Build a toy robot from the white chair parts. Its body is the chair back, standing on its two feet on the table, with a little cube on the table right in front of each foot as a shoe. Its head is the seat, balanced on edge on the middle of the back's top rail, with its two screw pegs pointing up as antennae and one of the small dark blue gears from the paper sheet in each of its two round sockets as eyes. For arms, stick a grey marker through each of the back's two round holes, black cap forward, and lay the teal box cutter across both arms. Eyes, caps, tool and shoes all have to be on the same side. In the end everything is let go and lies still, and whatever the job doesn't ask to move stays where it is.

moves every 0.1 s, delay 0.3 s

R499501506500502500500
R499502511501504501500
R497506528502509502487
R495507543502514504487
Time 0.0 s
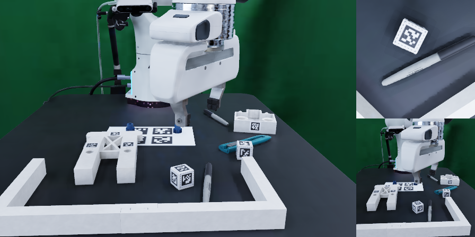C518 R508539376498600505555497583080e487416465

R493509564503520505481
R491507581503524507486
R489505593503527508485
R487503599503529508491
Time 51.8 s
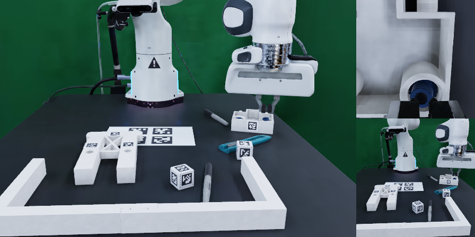C518 R554558447502600504597499477005e513411486

R501525496497500502500
R501525496
R502524496
R501524496
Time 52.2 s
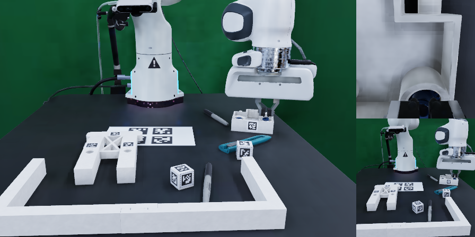C518 R554561447502600501597499477005e516413486

R500525497
R500524496
R502521496
R502521496
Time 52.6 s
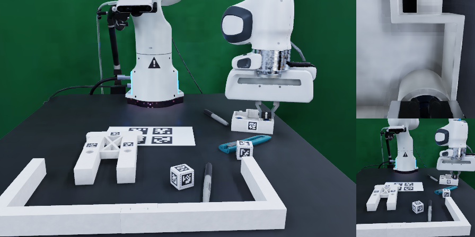C518 R554562447501600500597499477005e517414486

R502521496
R502521496
R502521496
R502521496
R502521496
R502517496
R502513496
R501500496
R501487496
R495475502504495502500
R490463508507492501500
R477464518514484501509
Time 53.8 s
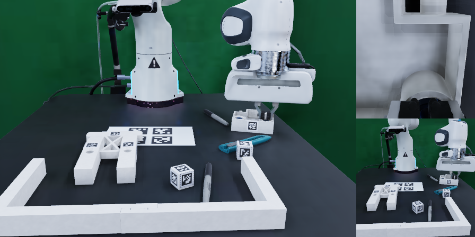C518 R553562446501600500597499477005e516413486

R464468525519477501509
R450482534525470500516
R445494539529467500512
R450502539528469499513
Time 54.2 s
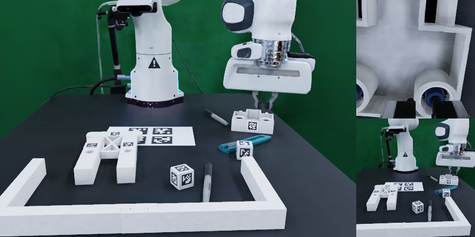C518 R549553451496599511599505490013e508408491

R459506535525473498508
R474505526518480497506
R485504518513485497500
R495502509508491497500
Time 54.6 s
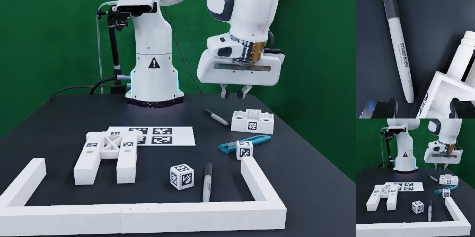C518 R531552462485592535597506524031e500405493

R500502503505495497500
R502501500503497498500
R503501498503498498500
R503501498502499498500
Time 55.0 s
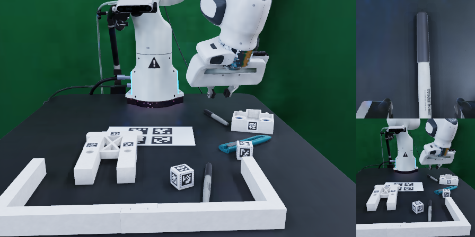C518 R527552467482589542593502535033e499405492

R503502497502499498500
R503502497
R503502497
R504502498
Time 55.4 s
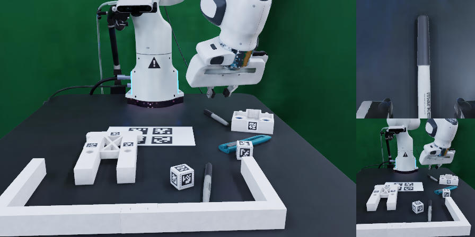C518 R526552467482588543593502537033e499405492

R504502499
R503503500
R502503501
R500503501
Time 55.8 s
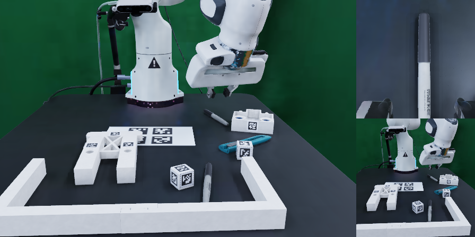C518 R527552466483588543593500537033e499405492

R500503501
hold
hold
hold
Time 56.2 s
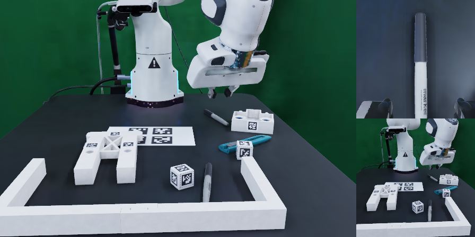C518 R527553466483588544593500537033e500405492

hold
hold
R500502501
R500504502
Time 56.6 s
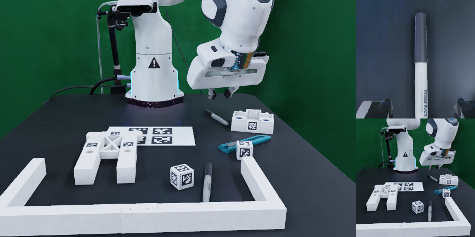C518 R527553466483588544593500536033e501405491

R498511506
R497518509
R494526513
R492531516
R491531516
R492529515
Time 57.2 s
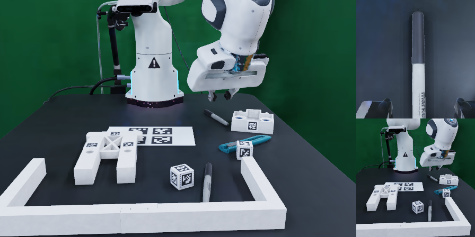C518 R527556468483588545593499536033e503407489

R493522512
R494516509
R495510506
R496506503
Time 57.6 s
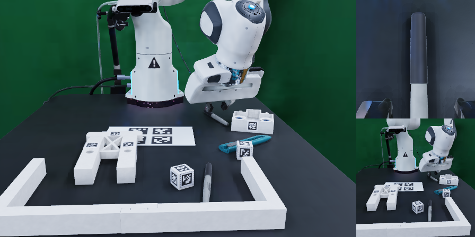C518 R526565472483588545593500536033e509411484

R497503502
R497501501
R497500501
R497500501
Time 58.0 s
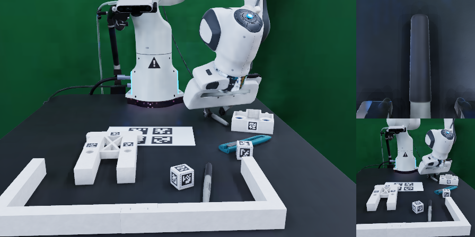C518 R525568474482588545593500537033e512413482

R497500501499500499495
R497500501499500499495
R497500501499500499492
R497500501500500500492
R499499501500500500492
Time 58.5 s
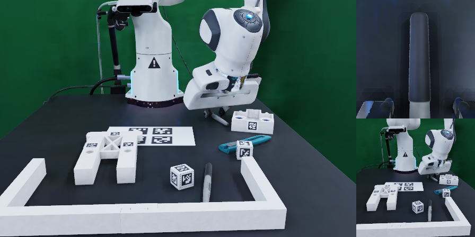C518 R525568474483588544593500537028e512413481

R500499500500500500492
R501499500500500500492
R500499500500500500493
R500499500500500500494
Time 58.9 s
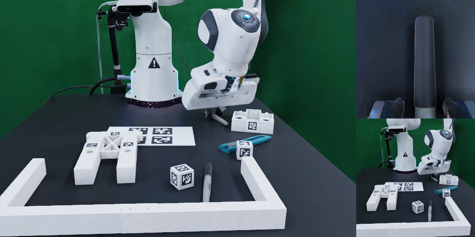C518 R524568474483588544593500537016e511413481

R500499500500500500495
R500499500500500500495
R500499500500500500495
R500499500500500500506
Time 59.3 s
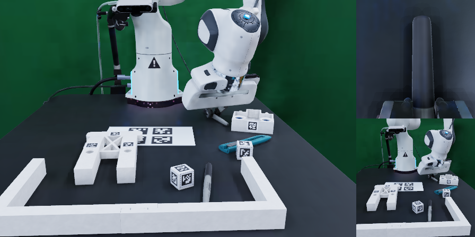C518 R524568474483588544593500537011e511413481

hold
hold
hold
hold
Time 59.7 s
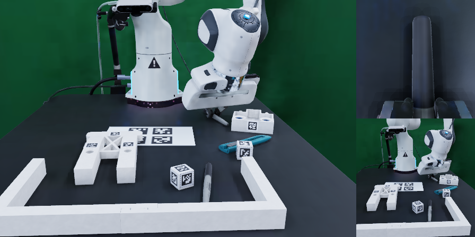C518 R524568474483588544593500537011e511413481

R500495500
R500491500
R499480499
R497469499500502500500
R486461495500508500500
R475456492499513500500
R461462480498522501500
R452469469498528501500
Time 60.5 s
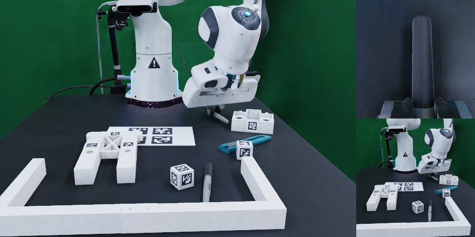C518 R524564474484588546594499535011e507410484

R452480451499532501500
R456489438500534502500
R469495424501533502500
R481499414501531503500
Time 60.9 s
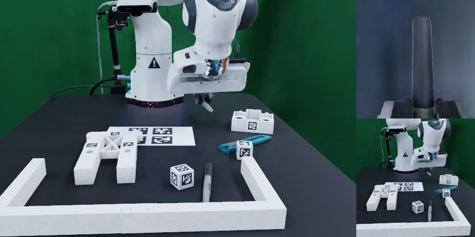C518 R513556465498588547600498509011e496405488

R493505409502529503500
R500512407503527503500
R503521418505523503500
R503528428505519503500
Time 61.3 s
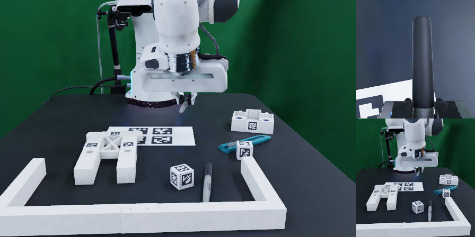C518 R504552439516589542596496473011e491407482

R502534447505514503500
R502537462504510503500
R503535478504506503500
R503532487503504502500
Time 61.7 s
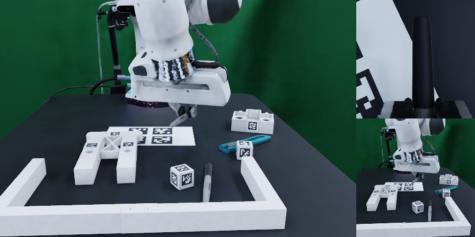C518 R505555421522589539590496457011e494413472

R503526492502503502500
R502521493
R501516493
R500513493
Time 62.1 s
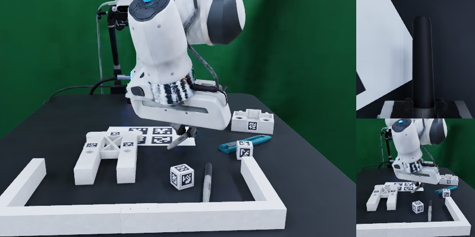C518 R505563417523588541588499453011e497419464

R500511493
R500510493
R500510493
R500510493
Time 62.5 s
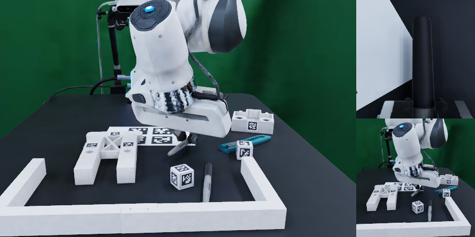C518 R505565417523588541588499452011e497421462

R500510494
R500509495
R500507496
R500503498
hold
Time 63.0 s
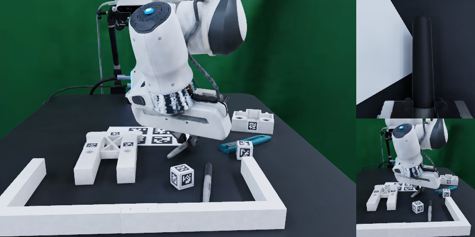C518 R505567416523588541588499452011e498422461

hold
hold
hold
hold
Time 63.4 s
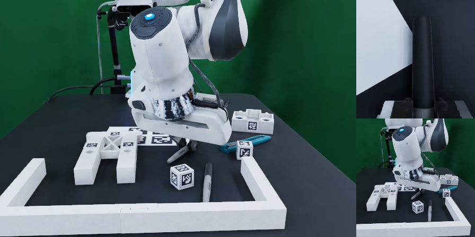C518 R505568415523588541588500452011e498423459

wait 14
R500498500500500500517
R500498500500500500517
R500498500500499500510
hold
hold
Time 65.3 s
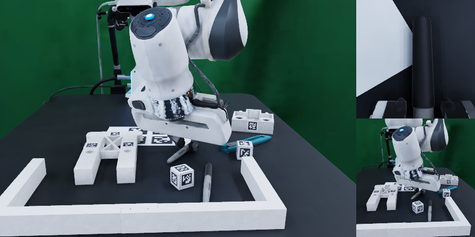C518 R505568416523588541588500452027e498423459

hold
R500496501
R500492501
R496481499499498500500
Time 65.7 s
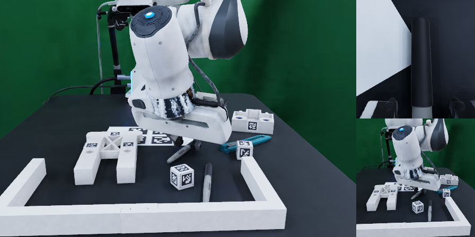C518 R505567416523588541587500452028e498422460

R492472497498497501500
R477465492492492503505
R463461487486487504505
R444467480477480506509
R430474475471474507508
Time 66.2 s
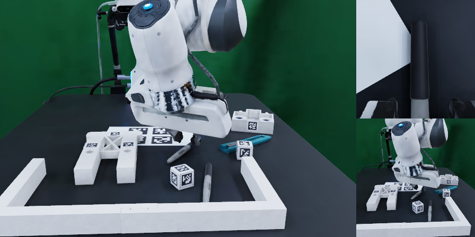C518 R504562414522590539588498453030e496419464

R420481472467470508511
R415486470465468509508
R422490472469470508508
R432492474473474508505
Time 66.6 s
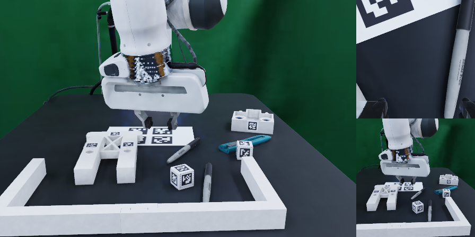C518 R485553406511598515596494473043e490413470

R454494480481481505500
R470496483486486503500
R487499489493491502500
R496501492496494501500
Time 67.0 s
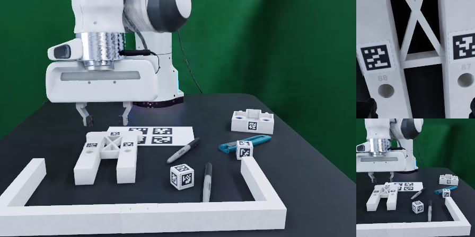C518 R462550398502599486600498501050e482412471

R501502493498496500500
R503502494499497500500
R501502494
R500502495
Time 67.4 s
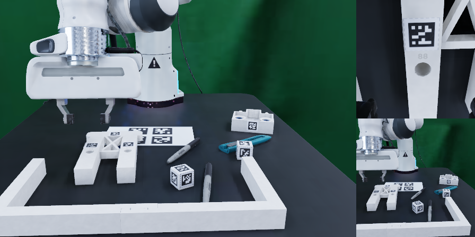C518 R459549397502598480600500507050e478412471

R499502495
R499503495
R499503496
R499504497
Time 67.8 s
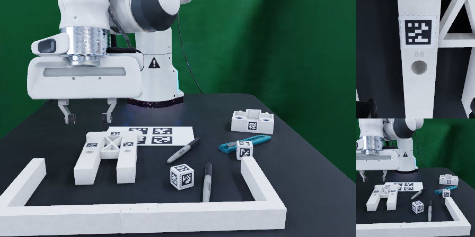C518 R459549396502598480600500509050e478412471

R499504498
R499505499
R500505499
R500504499
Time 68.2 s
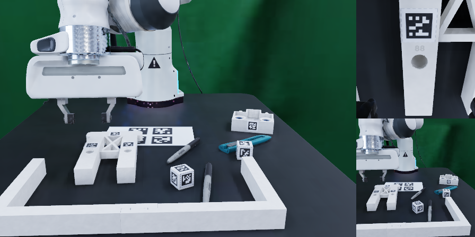C518 R459548396502598479600500510050e478412470

R500502499
hold
hold
hold
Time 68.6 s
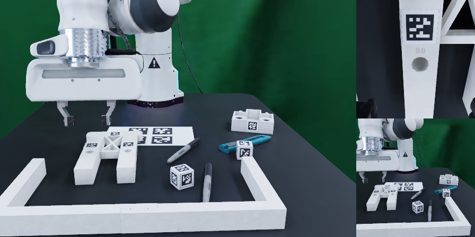C518 R459550395502598480600500510050e478413470

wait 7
R500501501
R500503500
R500511499
R500518497
R500528495
R499535492
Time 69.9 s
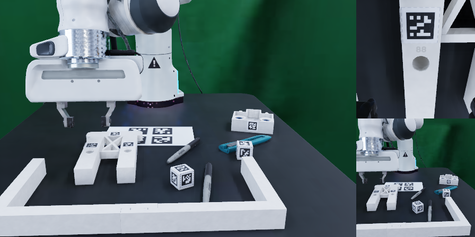C518 R459550395502598480600500509050e477414468

R499537490
R499537489
R499532490
R499527491
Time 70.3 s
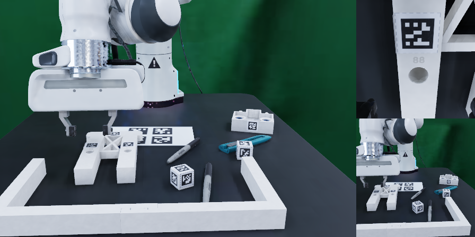C518 R459558394502598480600500509050e475418463

R499520492
R500515494
R500510495
R500508496
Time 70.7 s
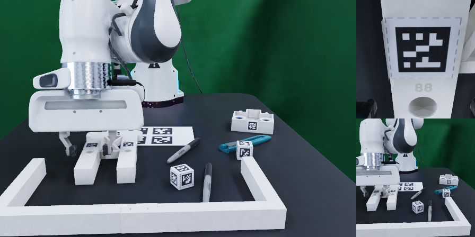C518 R459565393502598480600500509050e472423457

R500506497
R500505498
R500504499499500500494
R500504499499500500494
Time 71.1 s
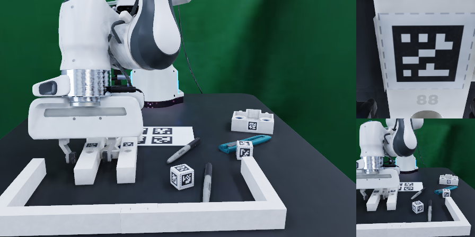C518 R459566392502598480600500509050e472425456

R500504499500500500488
R499503499500500500488
R500502499500500500488
R500500499500500500488
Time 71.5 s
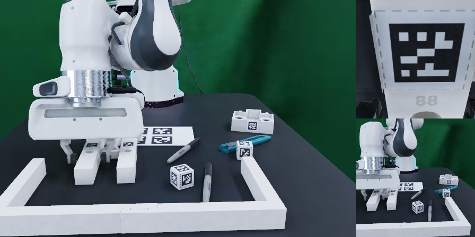C518 R459567392502598479600500509040e471425455

R500499500500500500488
R500499500500500500488
R500499500500500500494
R500499500500500500494
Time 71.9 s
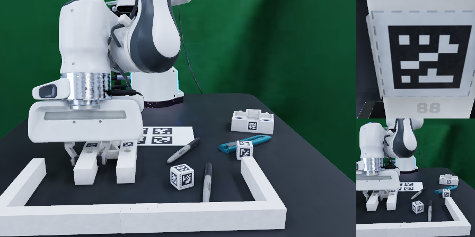C518 R459567391502598479600500509030e471426455

R500499500500500500494
R500499500500500500504
hold
hold
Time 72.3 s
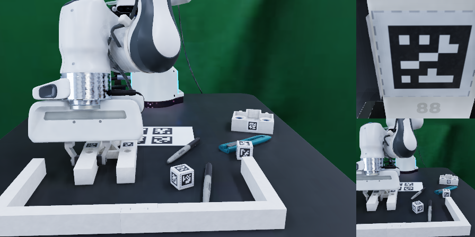C518 R459567391502598479600500509030e471425455

R500496500
R500492500
R500480500
R500469501
R502453502501499500500
R505440503502498500500
R507438507506494501500
R509442512510491502500
R510457517516486504500
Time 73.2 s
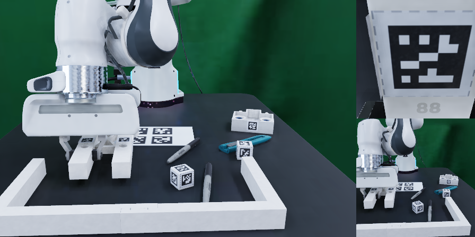C518 R457561389501598479599501510030e475422459

R508471519520482507500
R506484519523478509500
R504491515525476511500
R502494511526474513500
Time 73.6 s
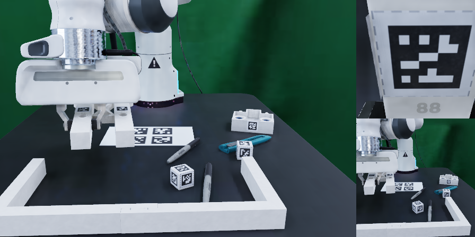C518 R459547390500600492597502525030e482414467

R500495507526474515500
R497498504524473519500
R495501502523472521500
R493503502521471524500
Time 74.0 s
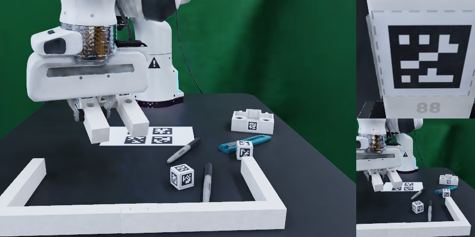C518 R463544394488598518584500554030e486414469

R493502501520471526500
R492500501519470528500
R492498500517470529500
R492496499515471530500
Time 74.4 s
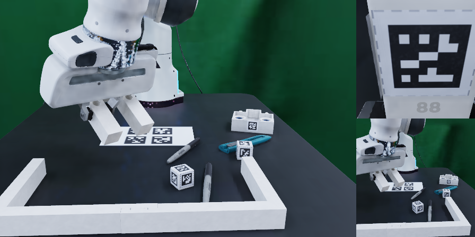C518 R464545396462587530564501577030e493417465

R491495498512471531500
R492494498508471532500
R492494497505471533500
R493494499503471533500
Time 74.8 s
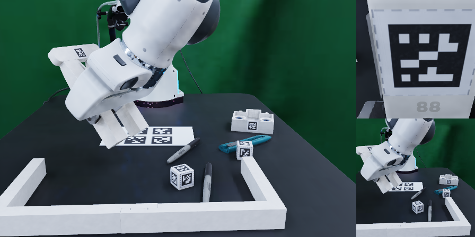C518 R464546396436572528540500592030e500420463

R494494500501471533500
R495497500500473531500
R495500499499475528500
R495506496498480523500
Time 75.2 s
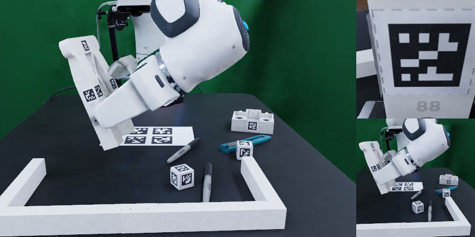C518 R464546396411545506507500600030e511426463

R494510494497484519500
R493511493496489513500
R492510490495492510500
R493505489495494507500
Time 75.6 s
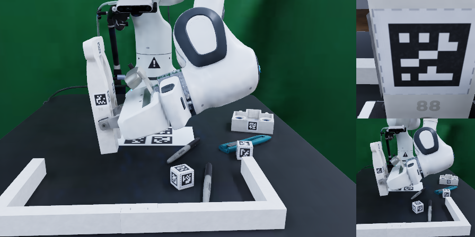C518 R465549397405529492491498600030e519431462

R495501488495494505500
R496497490495495504500
R496495492496495503500
R496494493496495503500
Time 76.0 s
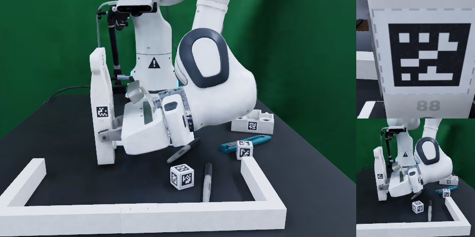C518 R464554396403523488488498599030e523437460

R496494493496495503500
R496494494496495503500
R496495495497496503500
R496496498498498502500
